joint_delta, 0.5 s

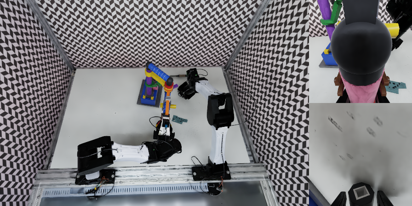R joints 8 128 96 -37 -14 59, 498 -198 22, 30 27 -92, -69 -61 -40, 43. L joints -78 103 55 15 -67 -30, 236 -60 158, 97 -13 -22, -13 -99 0, 33. Camera -92 19 943, 49 -3 -87, -3 -100 2

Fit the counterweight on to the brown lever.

R500500500500500500457 L501507494514501500467
